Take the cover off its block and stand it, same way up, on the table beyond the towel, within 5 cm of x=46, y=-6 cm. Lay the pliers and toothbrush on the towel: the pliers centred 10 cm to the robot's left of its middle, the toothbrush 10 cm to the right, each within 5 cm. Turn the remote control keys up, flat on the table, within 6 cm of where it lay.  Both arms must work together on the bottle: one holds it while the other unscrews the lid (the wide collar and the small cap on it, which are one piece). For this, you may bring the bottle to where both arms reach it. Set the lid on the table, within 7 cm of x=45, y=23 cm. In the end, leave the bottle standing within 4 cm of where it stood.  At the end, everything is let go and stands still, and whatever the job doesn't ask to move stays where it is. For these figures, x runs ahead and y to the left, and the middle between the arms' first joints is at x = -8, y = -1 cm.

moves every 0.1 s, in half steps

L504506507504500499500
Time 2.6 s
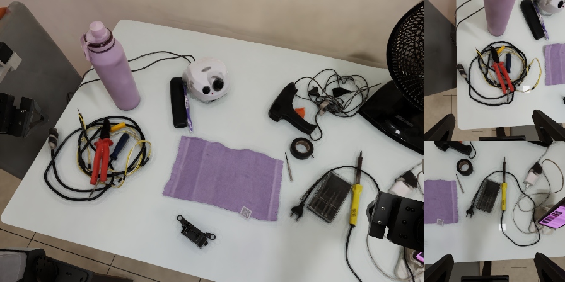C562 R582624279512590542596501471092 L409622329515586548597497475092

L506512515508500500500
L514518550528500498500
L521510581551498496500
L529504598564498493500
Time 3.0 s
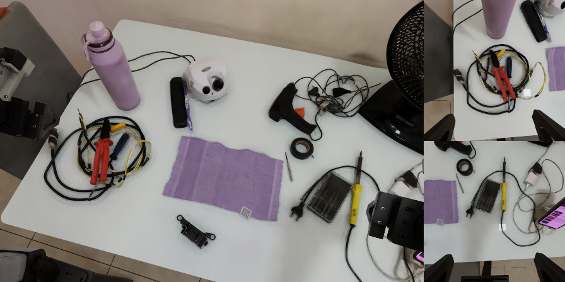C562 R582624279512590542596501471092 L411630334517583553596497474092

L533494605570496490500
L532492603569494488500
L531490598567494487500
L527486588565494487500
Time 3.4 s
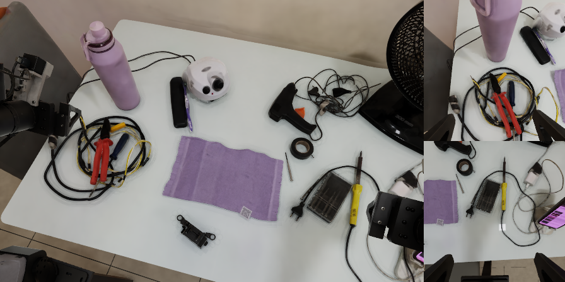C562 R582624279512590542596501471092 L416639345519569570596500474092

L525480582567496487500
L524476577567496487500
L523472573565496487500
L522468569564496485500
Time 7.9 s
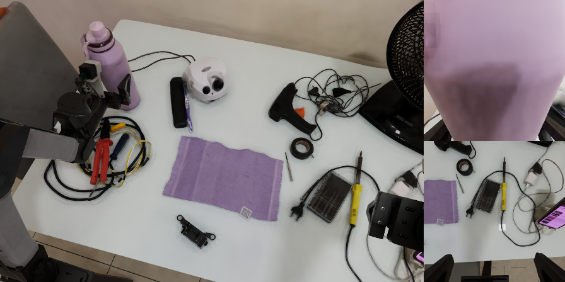C562 R582624279512590542596501471092 L432660389524499597597498476092

L503508514
L505506511
L505504511
L505502511
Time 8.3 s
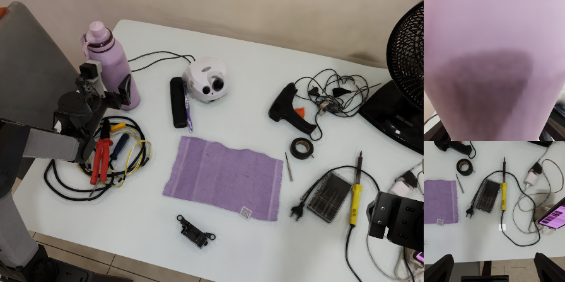C562 R582624279512590542596501471092 L432661390524500597597498476092

L504502509
L501504506
L501506504
L502504501
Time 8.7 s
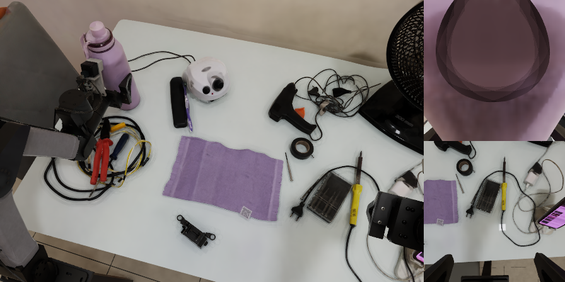C562 R582624279512590542596501471092 L432661391524502597597498476092

hold
L504498499
L502496500
L502496500
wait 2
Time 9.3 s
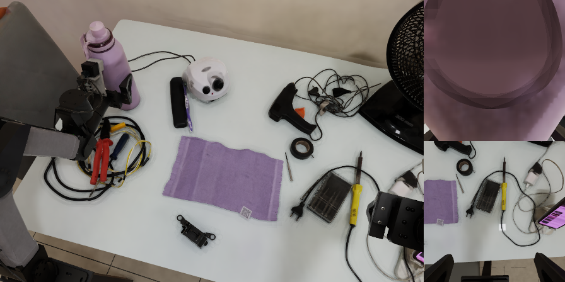C562 R582624279512590542596501471092 L432661391524502597597498476092

hold
hold
hold
L500496500500500500460
L500496500500500500460
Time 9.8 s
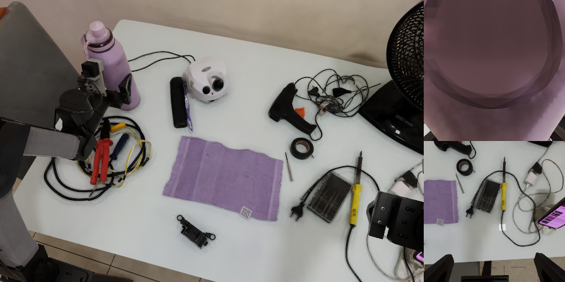C562 R582624279512590542596501471092 L433661391524502597597498476089

L500496500500500500460
L500496500500500500460
L500498500500500500460
hold
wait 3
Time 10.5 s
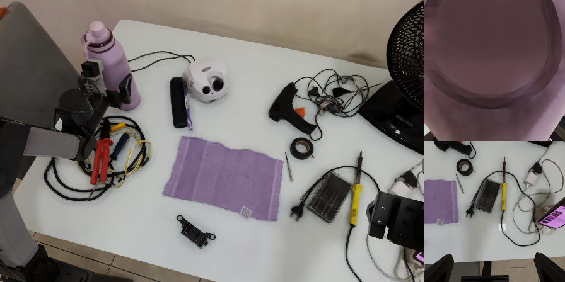C562 R582624279512590542596501471092 L433661391524502597597498476089

R481494505503502503471 L500478500
R461486509506504507471 L500458500
R415464522514510517485 L500432498496500501490
R380442530522516526500 L499408494492500502490
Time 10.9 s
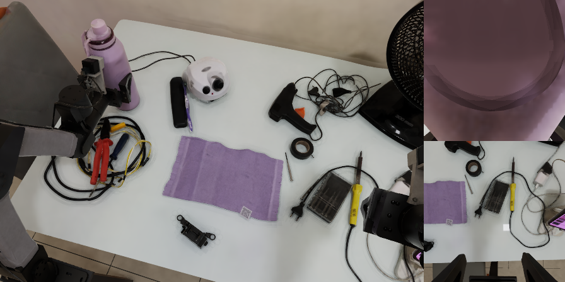C562 R573623283506589544596507472064 L433661391524509597597498476089

R355416538531522536500 L504362489510500500490
R349402537537528545500 L512314489532502495490
R348406533533530552500 L542278470560510494490
R346414536528530559500 L573242452583516495490
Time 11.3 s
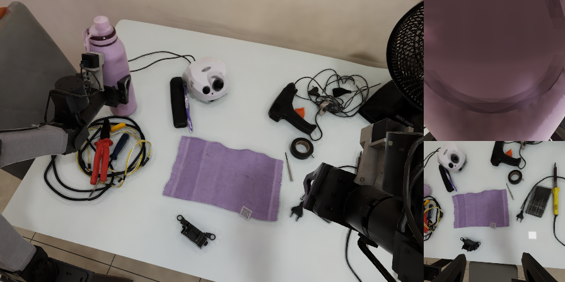C562 R545611289489582557591531472064 L434659388526520595597499474089

R346432542520528559500 L610232433596526504490
R343452551511526557500 L623238418599528512490
R361484545498520546500 L622274406595530521490
R381504534492516535500 L617312401584530528490
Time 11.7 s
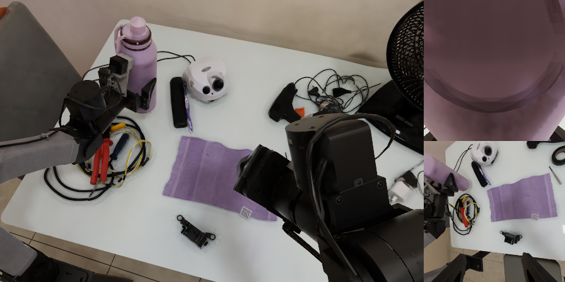C562 R519609293472578556580551468064 L457648378544510589588517455089

R420502527493516524500 L606344391577530529490
R448494524500514516500 L603360386572530526490
R476482522507512511500 L593372378568532519490
R490476519510508506500 L586382377564534510490
